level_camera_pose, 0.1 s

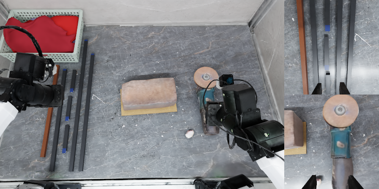R 239 612 200, -1 83 56, 100 0 2, 44. L -290 621 236, -1 96 29, 100 0 3, 25. Camera 781, 0 93 37, 100 0 0
R560653300499583556600500502044 L427655309499596529600500503025

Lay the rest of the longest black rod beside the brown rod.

done
